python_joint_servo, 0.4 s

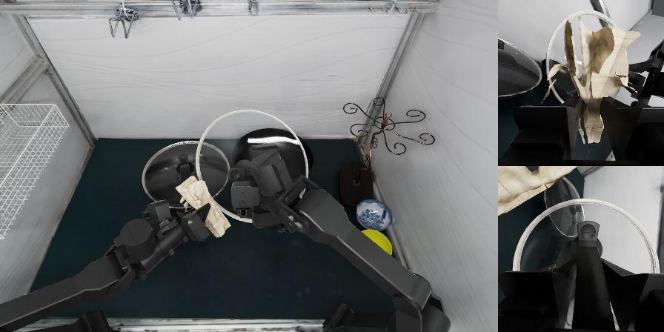R joints 46 71 80 -43 22 -67, 296 -92 342, 80 29 -52, 54 3 84, 27. L joints -54 57 35 16 -15 -44, 246 36 284, 77 -64 -10, -41 -61 68, 18. Camera -136 -66 890, 65 -2 -76, -2 -100 0
right.servo_j([0.805, 1.248, 1.402, -0.751, 0.384, -1.169])
right.gripper.move(0.027)
left.servo_j([-0.947, 1.003, 0.614, 0.280, -0.254, -0.775])
left.gripper.move(0.018)

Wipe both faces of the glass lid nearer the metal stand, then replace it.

right.servo_j([0.750, 1.342, 1.490, -0.795, 0.369, -1.051])
right.gripper.move(0.000)
left.servo_j([-0.965, 0.990, 0.658, 0.125, -0.233, -0.664])
left.gripper.move(0.000)
